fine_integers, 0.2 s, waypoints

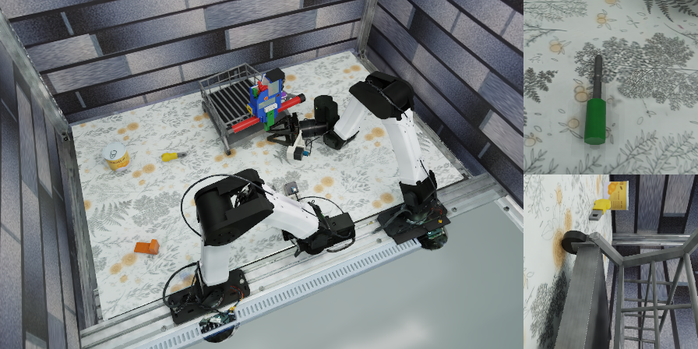R 393 -29 65, 28 95 -11, 6 10 99, 38. L 121 28 53, 82 -9 -57, -7 -100 6, 33. Camera -344 303 955, 55 -22 -81, -38 -92 0
39325,-2871,6514,3554,21906,19729,3799,12064,2770,5329,27082,-552,14150,3349

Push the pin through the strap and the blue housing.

39273,-2896,6440,3611,21804,19739,3900,12250,3308,4357,27423,-792,14538,3327
